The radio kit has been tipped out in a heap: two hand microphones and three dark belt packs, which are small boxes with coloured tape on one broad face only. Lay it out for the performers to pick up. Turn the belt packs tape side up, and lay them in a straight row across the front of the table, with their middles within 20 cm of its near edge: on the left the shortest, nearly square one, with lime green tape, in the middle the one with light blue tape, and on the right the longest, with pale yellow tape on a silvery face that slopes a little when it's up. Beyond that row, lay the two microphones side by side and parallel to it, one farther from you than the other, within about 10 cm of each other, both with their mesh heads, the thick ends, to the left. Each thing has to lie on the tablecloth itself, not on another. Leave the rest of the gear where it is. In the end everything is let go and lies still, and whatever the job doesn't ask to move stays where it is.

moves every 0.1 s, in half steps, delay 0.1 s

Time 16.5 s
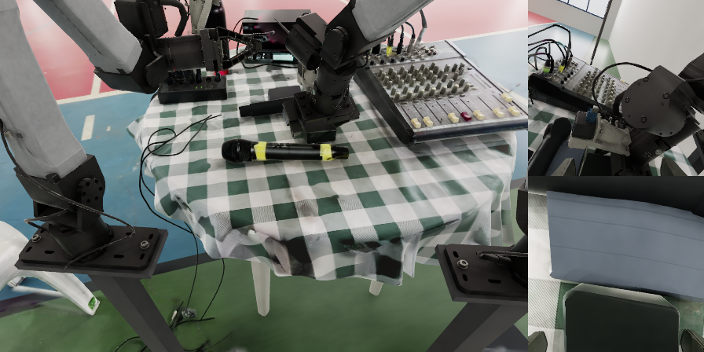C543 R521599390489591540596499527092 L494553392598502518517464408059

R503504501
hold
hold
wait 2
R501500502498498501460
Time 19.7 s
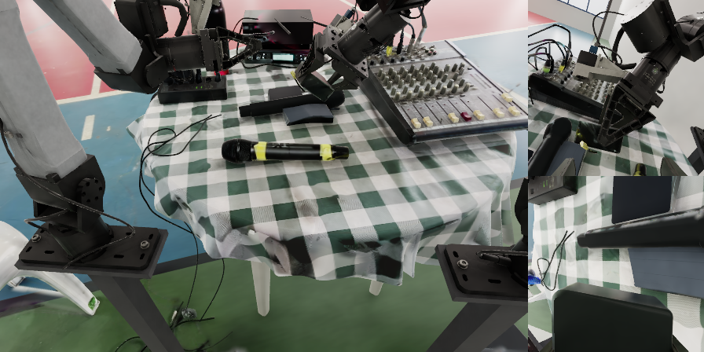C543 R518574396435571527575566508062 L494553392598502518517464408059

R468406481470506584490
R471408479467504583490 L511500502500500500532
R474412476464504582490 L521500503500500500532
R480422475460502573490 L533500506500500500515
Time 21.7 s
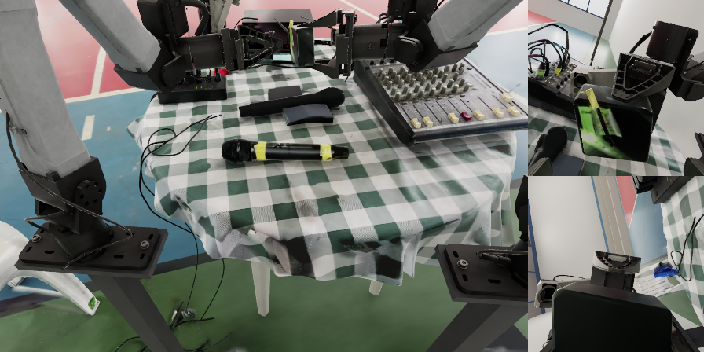C543 R511555396404510526504598479062 L503553394598502518517464408091

R498490501
R500490500
R500490500
R500492500
R500492500
R500492500
R500492500
R500492500
R501494502
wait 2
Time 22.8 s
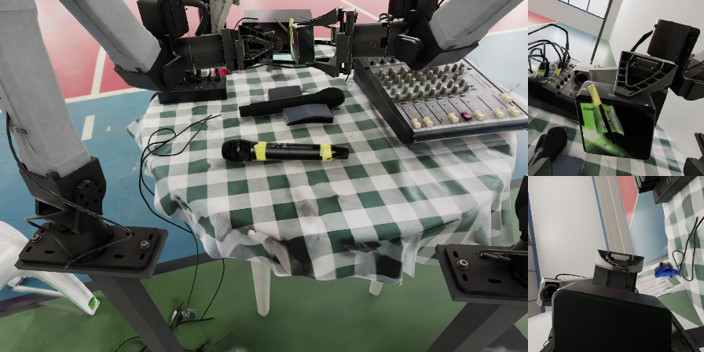C543 R511554396404509526504598480062 L503553394598502518517464408091

hold
L506500501
L511500502
L523500506
L533500509
L541500511
L546500514
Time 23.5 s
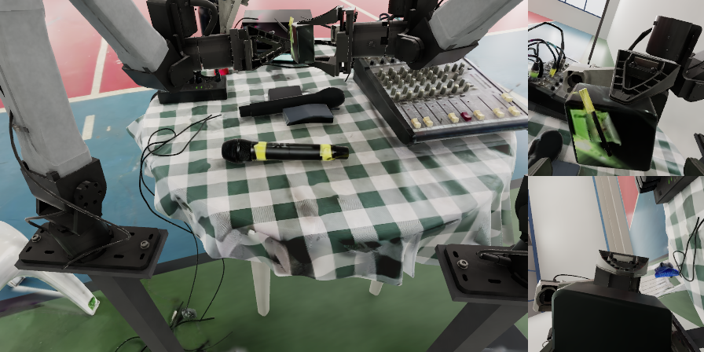C543 R511554396404509526504598480062 L507554393599502516515464408091

L542500515
L535502515
L522504511
L514504510
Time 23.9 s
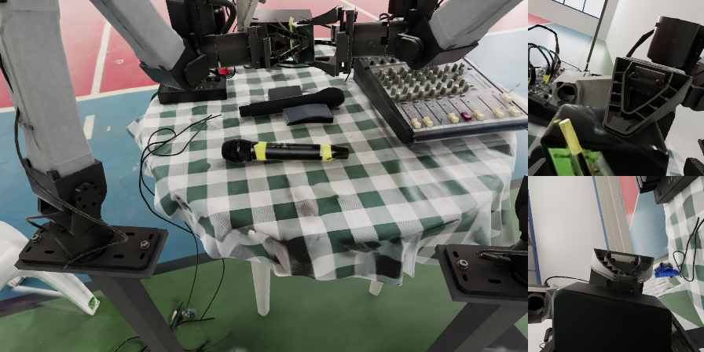C543 R511554396404509526504598480062 L514553395599501516515465408091

L506504508
L503504508
L502504506
L501506504
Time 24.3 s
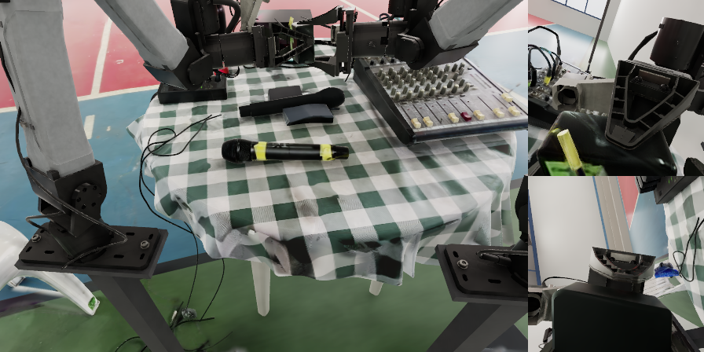C543 R511554396404509526504598480062 L515553395599501517516465408091

L501506504
L501504504
L499504503497500502460
L499500503498500501460
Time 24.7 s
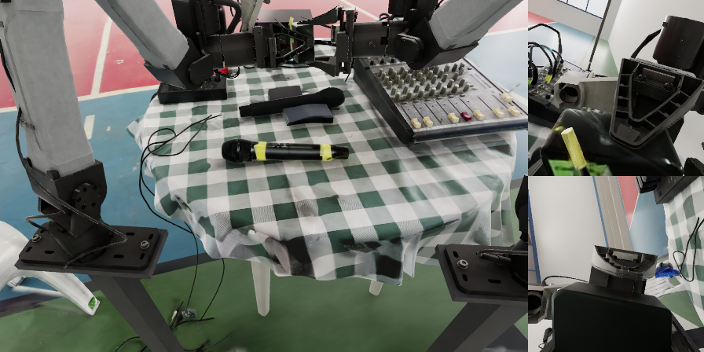C543 R511554396404509526504598480062 L516554396598502517517464408081

L498498501500500500469
L499498498500502500476
L501498497500502500476
L500498500500502500476
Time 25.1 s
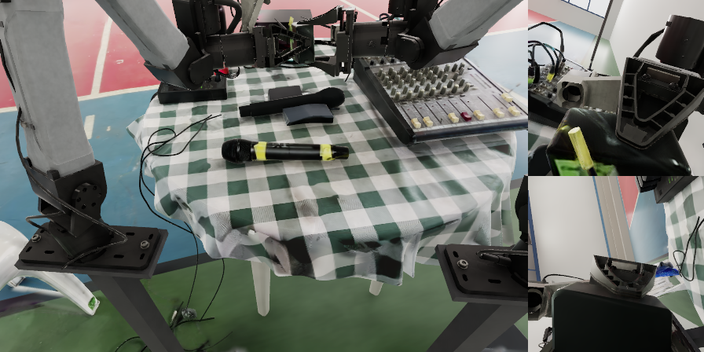C543 R511554396404509526504598480062 L516554396598502518518463409065

hold
hold
hold
hold
R498502501500502500528
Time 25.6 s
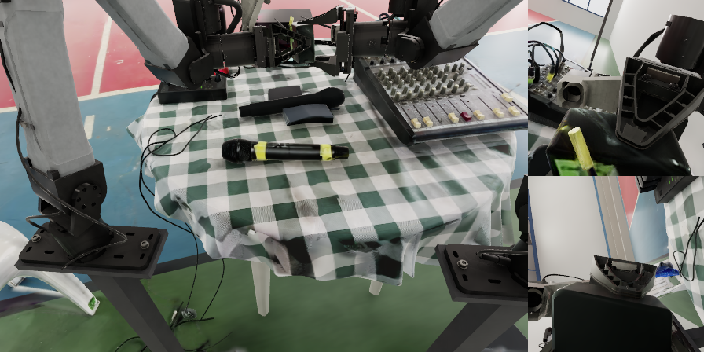C543 R511554396404509526504598480062 L516554396598502518518463409065

R498502501500502500528
R501502502500502500519
L499496498
hold
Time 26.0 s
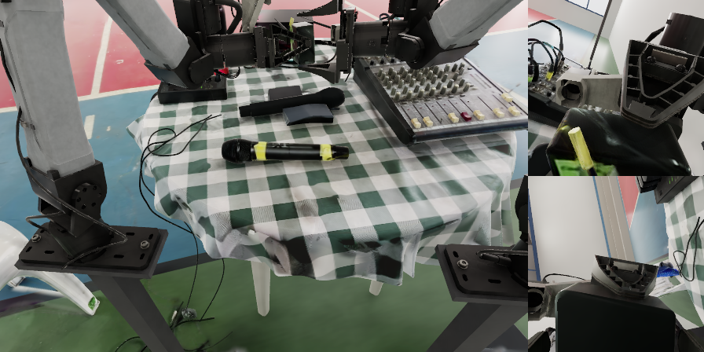C543 R511554396404509526504598480088 L516554396598503517517463409065

hold
R511502498 L497496499
R521502495 L494496499
R540502485 L487498495
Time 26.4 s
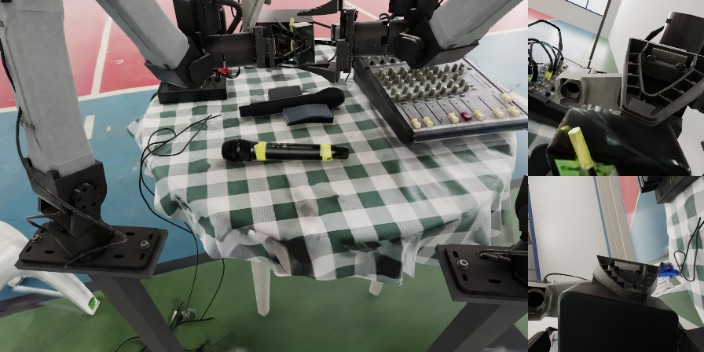C543 R511553396404508526503598481088 L516554396599503517517463409065

R563506479494500499500 L479498495501498502490
R565516475488502493475 L468504485496494508490
R557524473482502488475 L459510475490490514490
R526530482478506481489 L453510459485484525490
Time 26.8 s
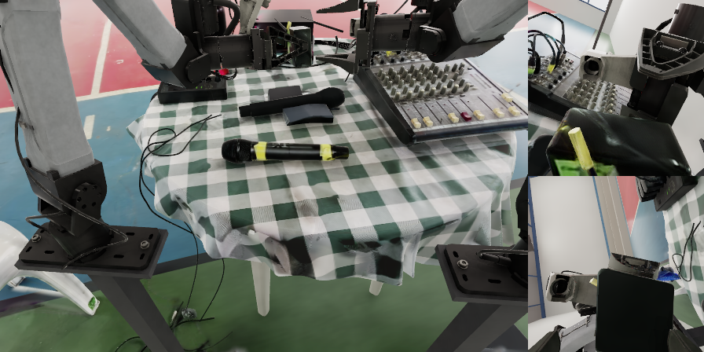C543 R520552395405511530504597478069 L514557395598507517519459411065

R503532493477512477500 L448510456486476533490
R483532511477520470500 L446514452485470542490
R470524528479526466500 L447520454486466546490
R464520532478528464500 L452528451483466550490
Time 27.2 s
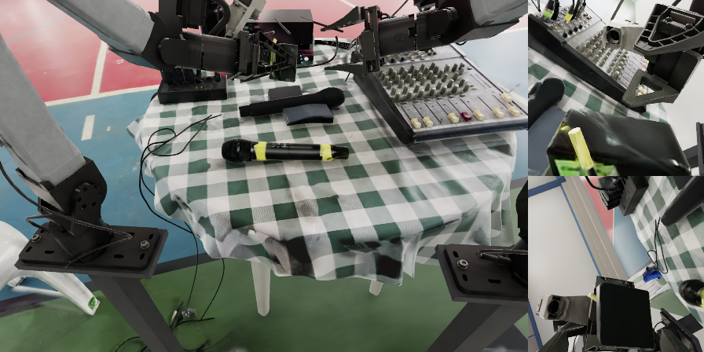C543 R521557393410529532515590458064 L505561386592532522537448423065

R467524537477532463500 L450534455483464553490
R468532539472534463500 L449532460481462554490
R469544540467536462500 L450520469483462553490
R471560539461538461500 L453510474483460550490
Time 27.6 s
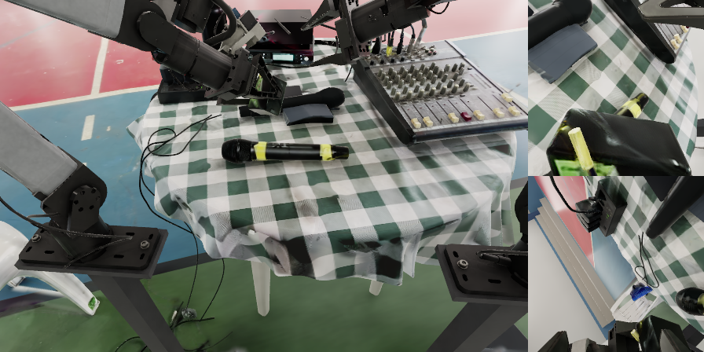C543 R514557396421550536525580446064 L497571373572566522563451440065

R473564538460538459500 L453512474482458548490
R473560538463538460500 L451516471481458550490
R471558539463538460500 L450520469479456551490
R472560536463538460500 L451526468476456553490
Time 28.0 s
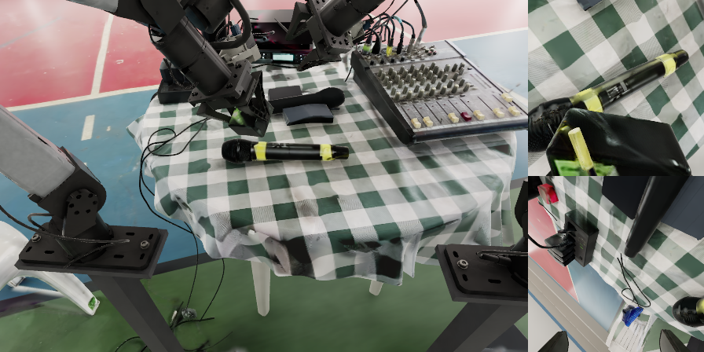C543 R508562400439572534531561427064 L489575363545588517584466458065

R470560535464538462500 L450534466474456554490
R471562532464538462500 L453540467476460550490
R470562530464538462500 L457544469480462545490
R471566529469536465500 L467554477486470536490
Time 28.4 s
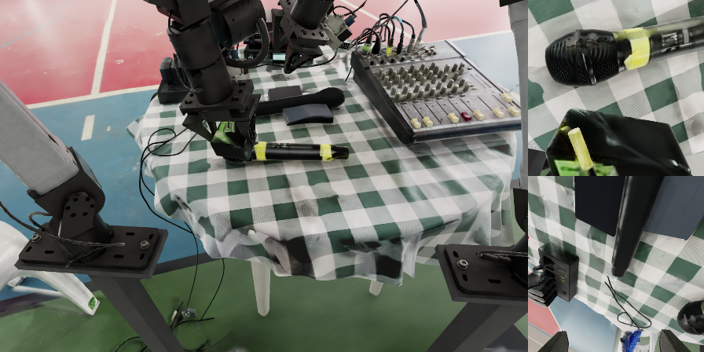C543 R503566404461589525529538412064 L482581354515599504597487478065

R473572528474532469500 L472564483490476531490
R480576521481526476500 L476570490496484522490
R484578518488520482500 L474578491499490516490
R493570507488514486500 L473568492502494513490
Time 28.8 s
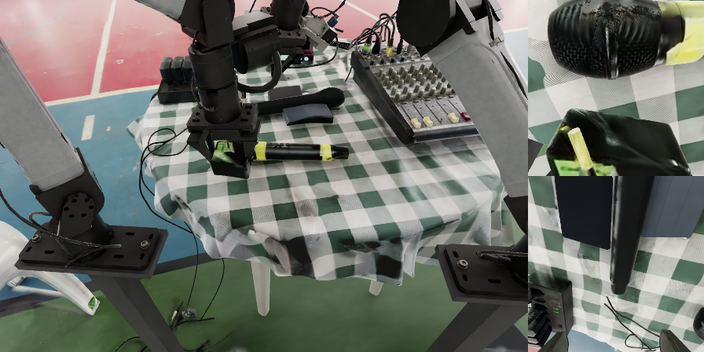C543 R498571408476595518522524405064 L480590352503600498599497489065

R497562502490510490500 L469558490500496514490
R501554497492506491500 L473540492501498512490
R503548493492504491500 L474530491501498512490
R503548493492504491500 L474522491501498512490
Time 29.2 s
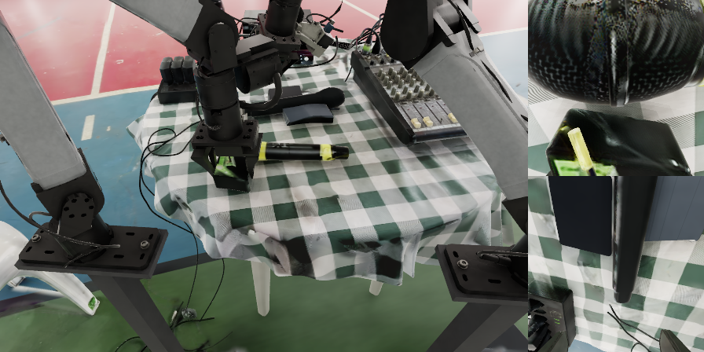C543 R497574410477596518519523404064 L480597352502600498600498491065

R504550492490504490500 L476520493502500511490
R504550492490504490500 L476518493502500511490
R504550492490504490500 L476518493502500511490
R502544492492502491500 L476516493501500512526
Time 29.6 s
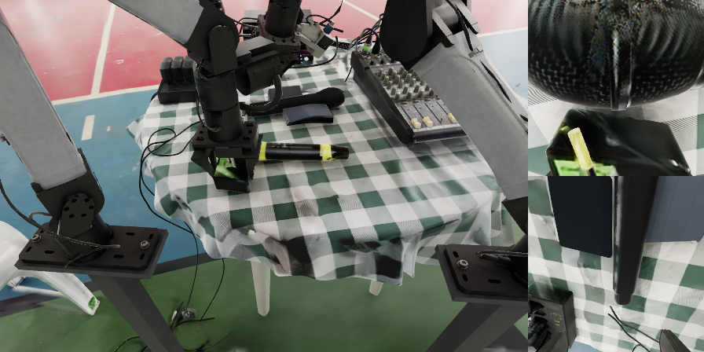C543 R497576410478596518518522404064 L480597352502600498600498491065

R502528492495502493500 L476516493501500512526
R503512493 L479512495501500509519
R502506496 L482510495500500507500
R501494502 L489506498
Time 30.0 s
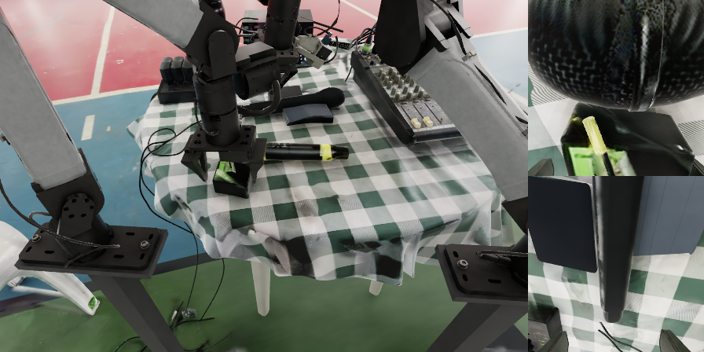C543 R497581408482597514518518403064 L478599351499600498600501491089

R499490503 L494502499
R499490503
R498488501
R499486503
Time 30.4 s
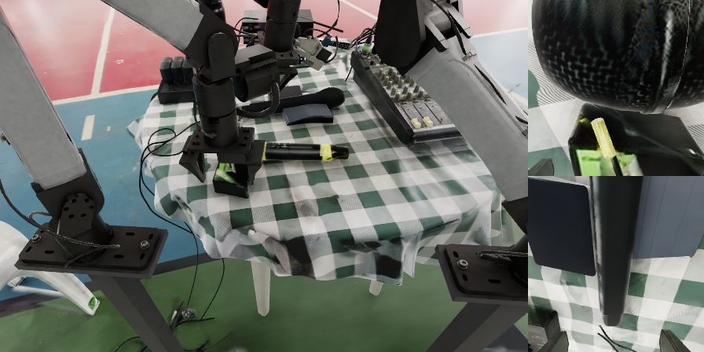C543 R497582408483597514518518403064 L477599351498600498600502491089

R499486503
R498486501
R499488503
R499488503
R499488503
R499488503
R499488503
R498490501
R498492501
R500494500
R500498500
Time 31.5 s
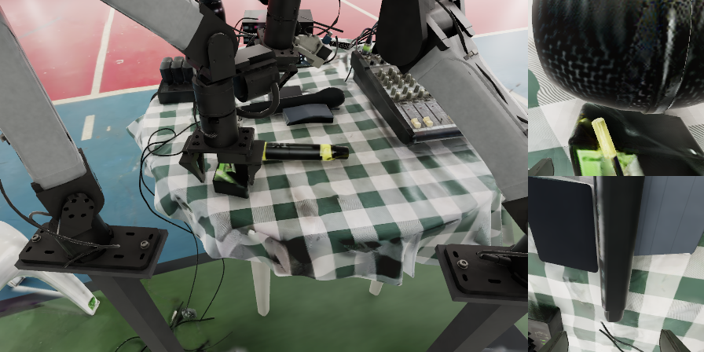C543 R497581409482597515518518403064 L477599351498600498600502491089

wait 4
R500504500
R502504499
hold
R500504500
R502504499
hold
hold
R498512501 L502494499
R496522505497498499500 L502486499
R490544510 L503470501
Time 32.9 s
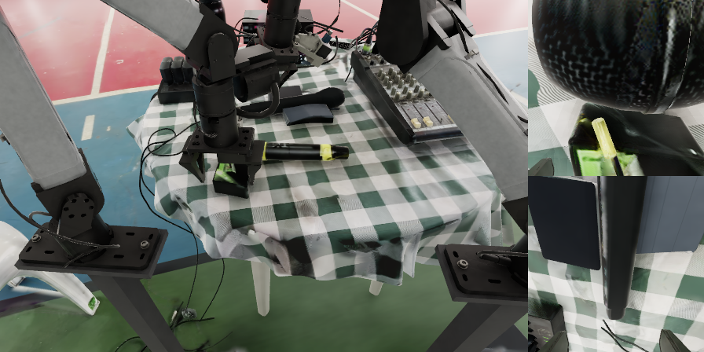C543 R497580409482597516518519403064 L477599351497600498600502491089

R483566514 L508452504
R481594515493498497500 L516428513507502493500
R484620508488498493500 L524410520513504487500
R486620505488498493500 L518408529521512481500
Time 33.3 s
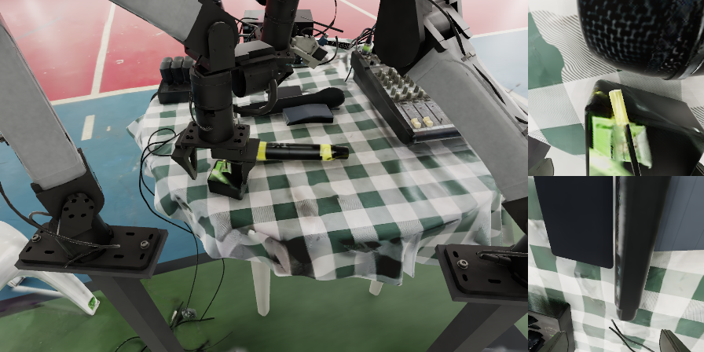C543 R495583412480596519517522404064 L474594349493600495599507491089

R489600502491498494500 L508414536525520480500
R494576495491498494500 L493422546534534482500
R498570489489498495500 L483426557541544482500
R498566489489498495500 L472430562548552482500
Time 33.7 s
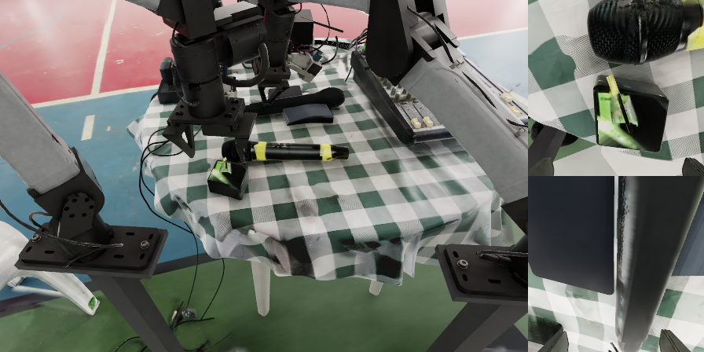C543 R493591414480596519517522404064 L474583353502600505598499480089

R500564486488498493500 L461440560549556486500
R500558486488498493500 L460452551545554491500
R501558487488498493500 L466460545540552495500
R501556487489498495500 L477468533532542497500
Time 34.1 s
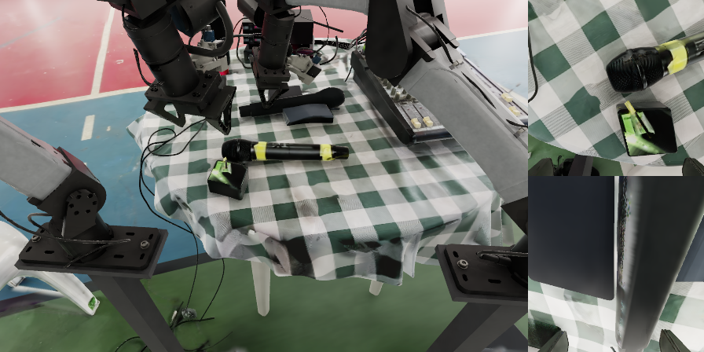C543 R493592414480596518517522404064 L469575361516596525591496458089

R499550488491498494500 L484474523525534498500
R498540489492498496460 L495482511516524499500
R497528492494498499460 L500486507511514498500
R495510496498498501468 L505488504507508495500
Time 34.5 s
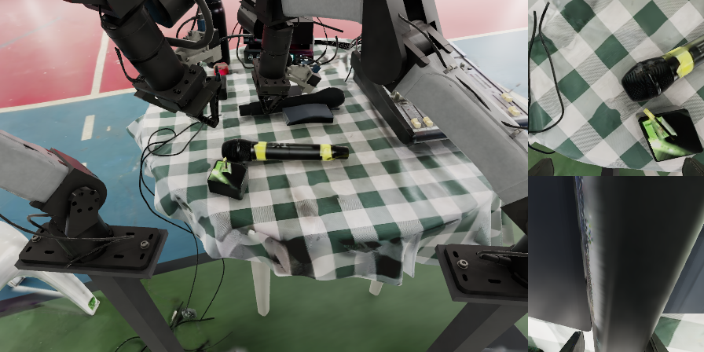C543 R494598413482597515518518403038 L465573365520593532583501445089

R496506498500498500476 L505490504504504495500
R496506498500498500476 L505490504504502495500
R496506498500498500476 L505488504505502494500
R496506498 L504490502504502495500
